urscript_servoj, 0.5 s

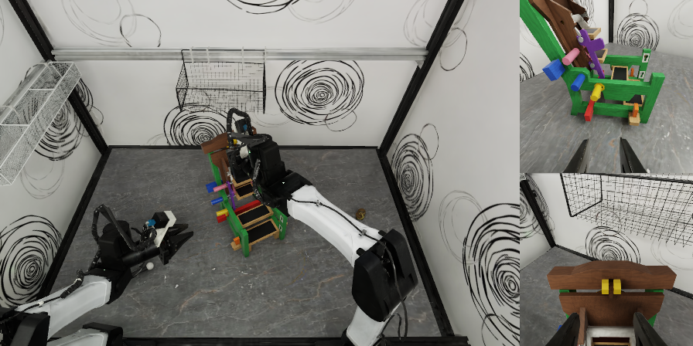R joints 36 98 84 -5 8 3, 445 -2 310, 84 45 -32, 47 -88 -1, 48. L joints -10 68 16 32 42 15, 282 143 153, 57 -79 -23, -81 -59 -2, 29. Camera -125 -53 897, 64 -1 -77, -1 -100 1
servoj([0.6259, 1.7189, 1.4737, -0.0885, 0.1338, 0.0497]) # right
rq_move(124) # right
servoj([-0.1748, 1.1821, 0.2765, 0.5652, 0.7394, 0.2547]) # left
rq_move(176) # left

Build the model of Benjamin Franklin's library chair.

servoj([0.6183, 1.7386, 1.4790, -0.0614, 0.1311, 0.0429]) # right
rq_move(123) # right
servoj([-0.1627, 1.1796, 0.2870, 0.5788, 0.7766, 0.2141]) # left
rq_move(173) # left
